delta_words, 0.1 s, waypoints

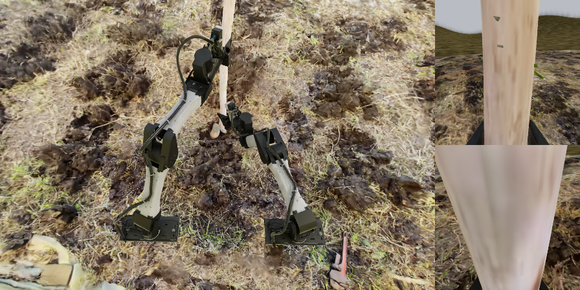R 10 1027 776, -67 11 73, 74 6 67, 34. L 22 590 788, 40 -16 90, 91 4 -40, 37. Camera 1170, -1 87 49, 100 1 0

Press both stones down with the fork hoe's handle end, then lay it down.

R up 8 away 1 tipaway 3 close 34 L left 4 up 34 near 9 tipaway 4 cw 1 tipright 1 close 37
